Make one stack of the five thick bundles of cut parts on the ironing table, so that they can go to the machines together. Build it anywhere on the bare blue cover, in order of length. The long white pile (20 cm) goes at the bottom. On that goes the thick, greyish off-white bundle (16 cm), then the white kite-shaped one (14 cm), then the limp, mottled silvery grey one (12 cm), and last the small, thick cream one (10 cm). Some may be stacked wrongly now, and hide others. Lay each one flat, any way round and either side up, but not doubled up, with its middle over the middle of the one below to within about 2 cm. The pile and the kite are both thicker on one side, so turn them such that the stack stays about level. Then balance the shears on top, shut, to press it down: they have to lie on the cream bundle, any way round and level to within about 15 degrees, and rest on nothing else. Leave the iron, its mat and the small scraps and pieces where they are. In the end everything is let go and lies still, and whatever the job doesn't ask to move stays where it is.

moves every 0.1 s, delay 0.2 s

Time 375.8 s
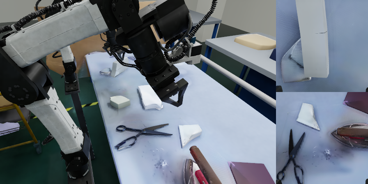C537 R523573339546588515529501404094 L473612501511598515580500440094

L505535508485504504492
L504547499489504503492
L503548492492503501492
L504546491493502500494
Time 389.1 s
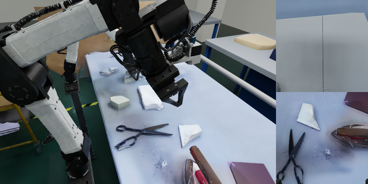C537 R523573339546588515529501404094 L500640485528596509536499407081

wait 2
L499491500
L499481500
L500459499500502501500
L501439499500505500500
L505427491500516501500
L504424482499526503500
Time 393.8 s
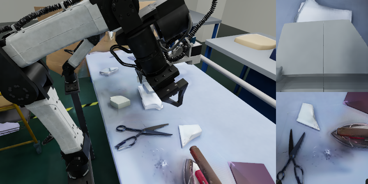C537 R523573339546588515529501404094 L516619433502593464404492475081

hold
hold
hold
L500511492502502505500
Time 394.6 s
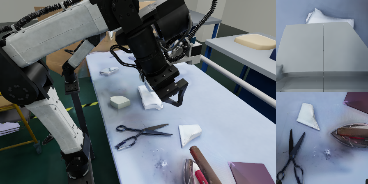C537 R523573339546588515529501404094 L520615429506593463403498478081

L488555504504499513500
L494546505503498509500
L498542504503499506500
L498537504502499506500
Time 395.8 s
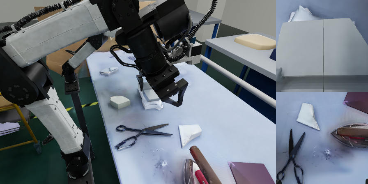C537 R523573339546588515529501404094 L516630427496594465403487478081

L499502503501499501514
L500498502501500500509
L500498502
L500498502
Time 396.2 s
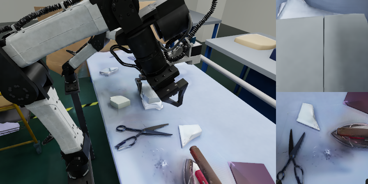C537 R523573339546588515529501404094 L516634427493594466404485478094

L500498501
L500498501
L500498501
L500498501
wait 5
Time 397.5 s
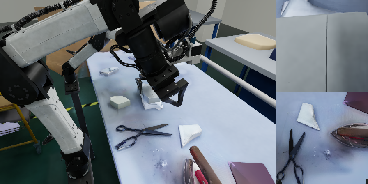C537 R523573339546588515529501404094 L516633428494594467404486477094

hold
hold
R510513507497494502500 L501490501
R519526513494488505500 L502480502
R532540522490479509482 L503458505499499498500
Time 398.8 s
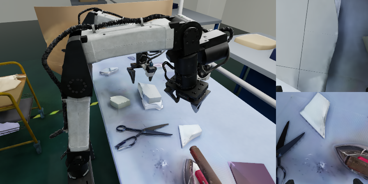C537 R543598352517598514571497429066 L505617438507593465412490454094

R515557512497479505500 L494452542485459478500
R508550509499484503500 L489458542483460480500
R503535507500489502500 L486458542481462480500
R501521505500493502500 L484456540479464479500
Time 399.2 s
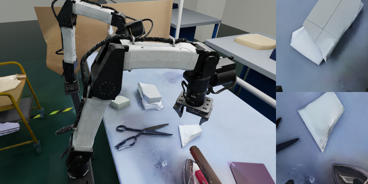C537 R549617356507599511584500446066 L499605455536587467438496422094

R501512505501495502500 L483455539476466478500
R498510504501497503500 L482457538475468478500
R496510504500497503500 L482462535473471480500
R496510504500498504500 L483466532472474482500
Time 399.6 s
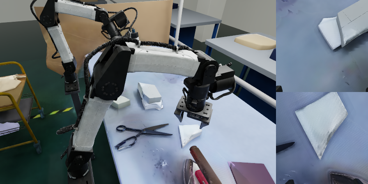C537 R550620356508599512586499450066 L489597473558576472474486405094

R496509504500498504500 L490474519476480490500
R496507503501499503500 L495480509479486498500
R497503501 L501484497486494498500
R497499501 L503484494491498497500
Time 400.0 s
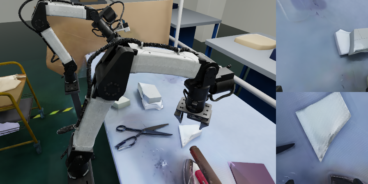C537 R550622357505599512587501451066 L483593485569568475500465406094

R497499500 L504486495495500495500
R498498499 L504486496497500494500
R499498499 L505486497498501494500
R500497499 L506485497499501493500
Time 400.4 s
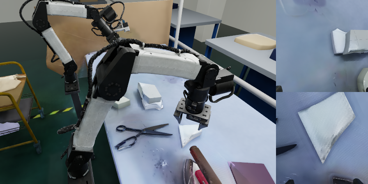C537 R549623357504599512587502451066 L482592485568568472504459409094

R500497499 L506486498499501493500
R501497499 L505489499500500494500
R501497499 L504490500501500495500
R501496499 L504491501502500495500
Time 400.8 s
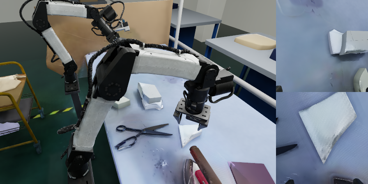C537 R549623357504599512587503451066 L482591484568566470503456410094

R501496500 L503493501503500496500
R501496500 L502495501502500497500
R501496500 L501498501
R501496500
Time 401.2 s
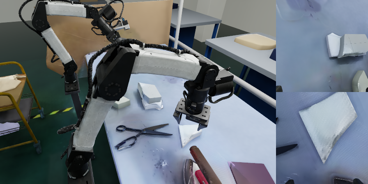C537 R549623357504599512587503451066 L483589484571564471501457410094

R501496500
R501497500
R501497500
R501497500
R501498500
R500499500
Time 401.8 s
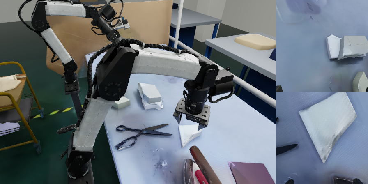C537 R549623357504599513587503451066 L483588484572563471501458409094

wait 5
R501516503
R502532505
R502546505
R503552506
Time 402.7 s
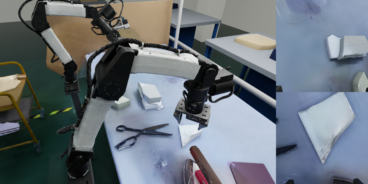C537 R549625357505599513587502451066 L483588484572563471501458409094

R505548507
R506546506
R505541504
R502539503499501503500
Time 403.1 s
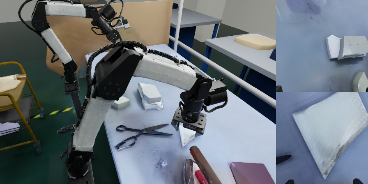C537 R549635358507599513588500452066 L483588484572563471501458409094

R499535502498501504500
R498532501498501504500
R496528501498501505500
R495526500498501505500
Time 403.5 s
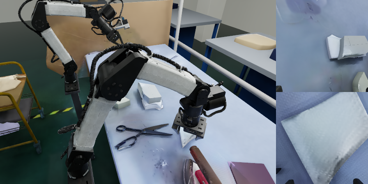C537 R551639359509599514588499452066 L483588484572563471501458409094

R494524500498501506495
R494524500498501506495
R493524500498501506493
R493524500498501506493
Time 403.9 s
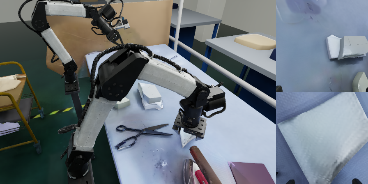C537 R551640359510599514588498452062 L483588484572563471501458409094

R493520500498501505493
R496512499498501503493
R499503499499500501493
R501500499499500500493
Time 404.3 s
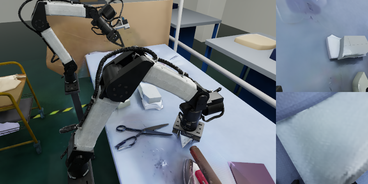C537 R549646359505599513587502451052 L483588484572563471501458409094

R500500499499500500493
R500500499499500500493
R500500499500500500493
R500500499500500500495
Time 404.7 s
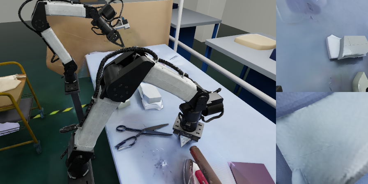C537 R549646359505599513587502451045 L483588484572563471501458409094

R500500499500500500495
R500500499500500500506
hold
hold
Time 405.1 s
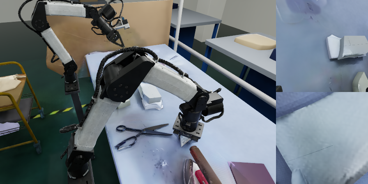C537 R549646359505599513587502451045 L483588484572564471501458409094

hold
R500490500
R500480500
R501456500
R501432500500499499500
R497415509501492497500
R488407516501485496500
R474414530502477497500
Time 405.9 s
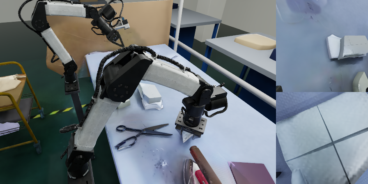C537 R552635360505599513587502451045 L483588484572564471501458409094

R465422542502472497500
R457439551502469499500
R455450555503468500500
R455461557504468500500
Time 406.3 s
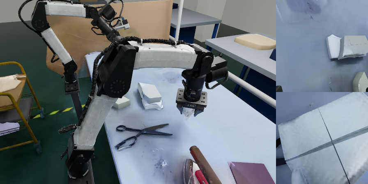C537 R548615374506599515597498474045 L483588484572564471501458409094

R457469558505468500500
R459482560504468501500
R461492561504468502500
R464505558503469503500
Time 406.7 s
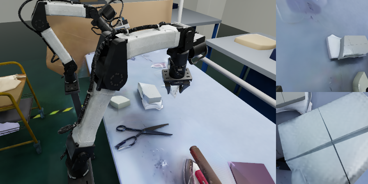C537 R537606395504598519600494507045 L483588484572564471501458409094

R465512553503471503500
R473514539502476503500
R480513529502480503500
R491504517503487502500
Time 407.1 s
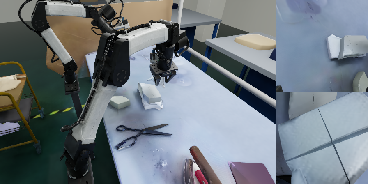C537 R526612413496598518593497536045 L483588484572564471501458409094

R496497510504492501500
R498491505505495501500
R498489505505497501500
R498489504505497501500
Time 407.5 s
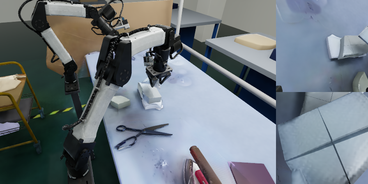C537 R524616417493598517589499545045 L483588484572564471501458409094

R498489505505498501500
R498491503504498501500
R498493501
R498495499
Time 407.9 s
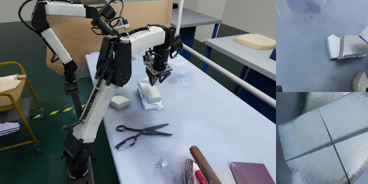C537 R524614418492598520588497547045 L483588484572564471501458409094

R499496498
R500496498
R500497497
R500498497
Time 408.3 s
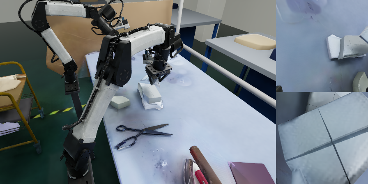C537 R523614419491597521588497548045 L483588484572564471501458409094

R500499497
R500499498
R499499498
hold
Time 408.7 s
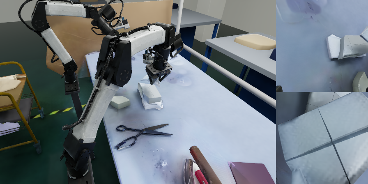C537 R523614419491597521588497547045 L483588484572564471501458409094

hold
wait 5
R500498500
R501497500
R501498500
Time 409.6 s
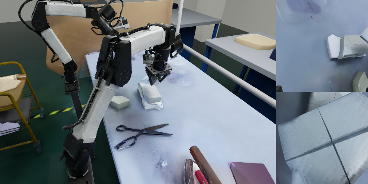C537 R523614418491597521588498547045 L483588484572564471501458409094

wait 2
R493509505493500504500
R486520510487500509500
R486534511486500510500
R484556505483501512500
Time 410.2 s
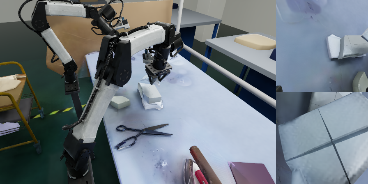C537 R524610419492597521588497547045 L483588484572564471501458409094

R482559494483501512500
R489550493487501508500
R494540496491501504500
R499533502495500501500
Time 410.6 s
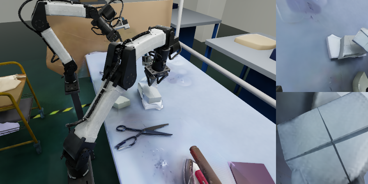C537 R519621420482598511588510547045 L483589484572564471501458409094

R502525505
R502518506
R502515506
R501514505
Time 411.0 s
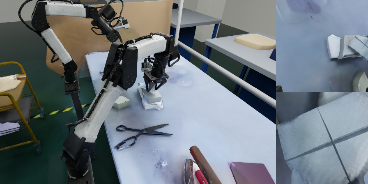C537 R519626419481598509588513546045 L483589484572564471501458409094

R500514504
R500514504
R500513503
R499512502
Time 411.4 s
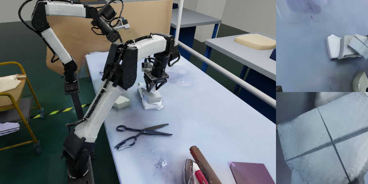C537 R519626420482598509588512546045 L483589484572564471501458409094

R500512501498501501518
R500511499498501501518
R500508499498500501511
R500504499
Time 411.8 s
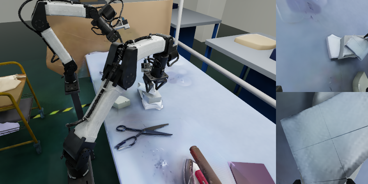C537 R519628421482598508588512546061 L483589484572564471501458409094

hold
R500497500
R500496500
R500496501
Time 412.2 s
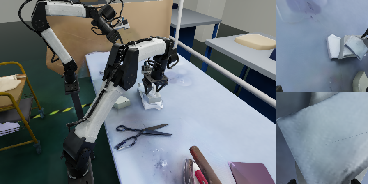C537 R519630420481598506588514546062 L483589484571564471501458409094

R500496501
R500496500
R500496501
R500497500
R500497500
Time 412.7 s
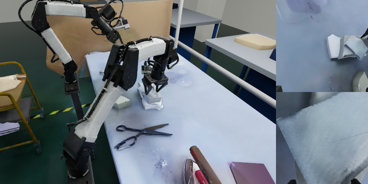C537 R519630420482598507588513546062 L483589484571564471501458409094

R499498500
R499498500
R499498499
hold
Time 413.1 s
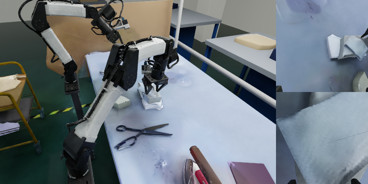C537 R519630421482598507588513546062 L483589484571564471501458409094

hold
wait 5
R501489499 L491509506499495507500
R501479498 L482519512497490515500
R503467498506504496500 L472529519496482524500
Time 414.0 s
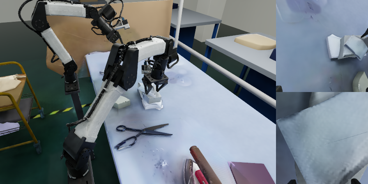C537 R519629420482598507588513546062 L483589484571564471502458409094

R503467495509507494500 L465535524495475530500
R502472483514519492500 L462534526497470532500
R509464484523529486500 L460533527499467533500
R516459479527538485515 L460532527502464532500
